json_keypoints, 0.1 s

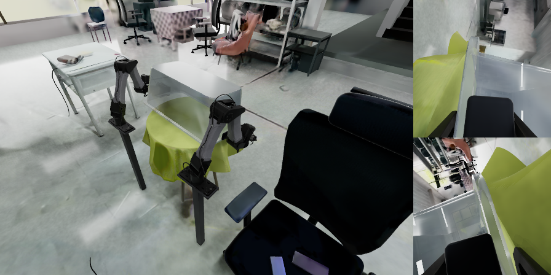R 419 -278 41, 65 71 -26, -39 1 -92, 68. L 446 384 65, 66 -74 -13, 19 0 98, 58. Camera -433 -795 820, 57 50 -65, 66 -75 0
{"right": {"points": [341.1, -364.1, 72.6, 436.1, -279.0, 81.5, 401.6, -277.7, 0.3]}, "left": {"points": [366.3, 472.2, 79.9, 453.1, 383.6, 103.0, 438.4, 383.5, 26.5]}}

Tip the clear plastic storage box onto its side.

{"right": {"points": [348.0, -372.6, 127.7, 431.0, -282.7, 124.3, 415.5, -283.1, 78.6]}, "left": {"points": [354.5, 464.3, 130.0, 438.6, 376.5, 127.8, 429.2, 377.5, 89.1]}}
